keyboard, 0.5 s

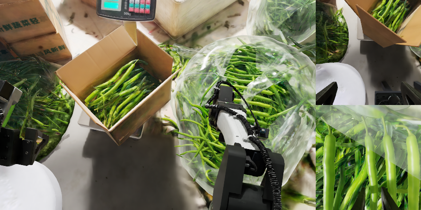R 291 733 227, 61 80 -2, -28 18 -94, 24. L -292 441 134, 11 89 44, 98 -3 -18, 94. Camera 932, 0 90 43, 100 0 0

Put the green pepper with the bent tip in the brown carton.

R> x11
